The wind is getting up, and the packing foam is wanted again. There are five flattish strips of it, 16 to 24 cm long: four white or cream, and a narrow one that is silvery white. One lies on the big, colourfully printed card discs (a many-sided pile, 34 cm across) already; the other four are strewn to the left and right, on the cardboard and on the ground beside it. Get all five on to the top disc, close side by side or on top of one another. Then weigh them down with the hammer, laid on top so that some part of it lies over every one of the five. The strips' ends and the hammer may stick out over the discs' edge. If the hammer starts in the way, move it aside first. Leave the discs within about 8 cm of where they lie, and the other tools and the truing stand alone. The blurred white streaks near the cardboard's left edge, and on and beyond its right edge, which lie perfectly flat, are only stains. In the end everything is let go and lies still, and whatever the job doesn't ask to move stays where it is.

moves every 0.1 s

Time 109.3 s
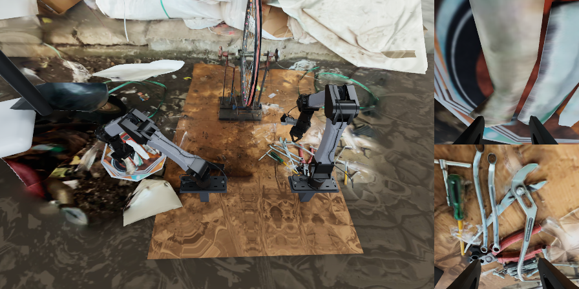C551 R609736449500600499564501577063 L380756425506600496559500581052

L527458512504492506506
L529466515504492507500
L518475516505493508500
L518480516505493508500
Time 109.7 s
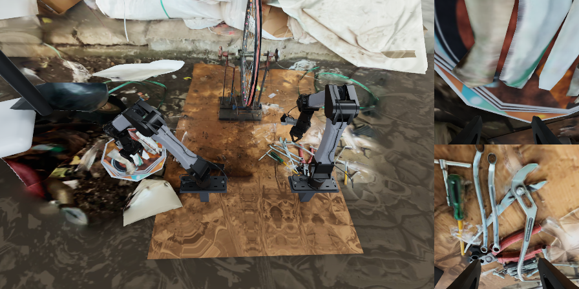C551 R609736449500600499564501577063 L393750425507600495554501584057

L520483515505493508500
L527483515505492508500
L518483517506494508500
L517484517506493509500
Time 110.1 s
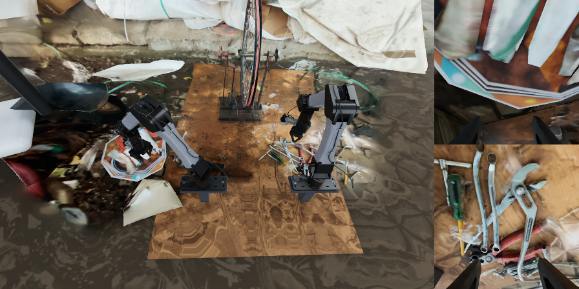C551 R609736449500600499564501577063 L405748424507600494549502587057

L519486517506493509500
L516487515506494507500
L518487516506494507500
L520488516506493508500
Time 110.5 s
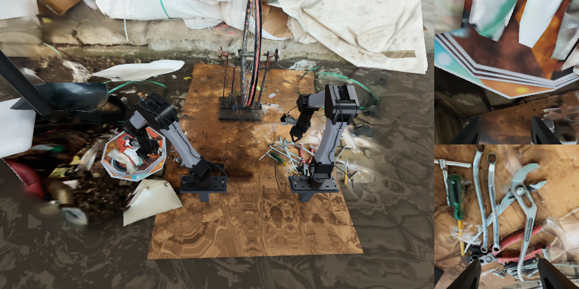C551 R609736449500600499564501577063 L415748424506600494545503589057

L530488514506492507500
L533488516506492507500
L531488517507491507500
L531489516507490507500
